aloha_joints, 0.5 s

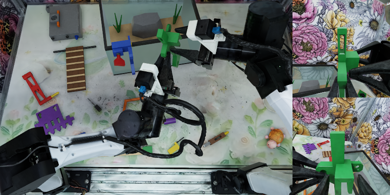R joints 18 79 79 -23 -52 -38, 318 -64 368, 31 92 -23, 92 -22 33, 46. L joints -66 95 52 74 -49 9, 288 -33 343, 92 -22 32, -30 -92 24, 12. Camera -1 3 844, 34 2 -94, 1 -100 -2
[-1.159, 1.666, 0.908, 1.285, -0.857, 0.160, 0.13, 0.308, 1.372, 1.371, -0.402, -0.900, -0.658, 0.49]

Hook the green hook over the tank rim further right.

[-1.159, 1.666, 0.908, 1.285, -0.857, 0.160, 0.00, 0.266, 1.348, 1.372, -0.454, -0.946, -0.691, 0.48]
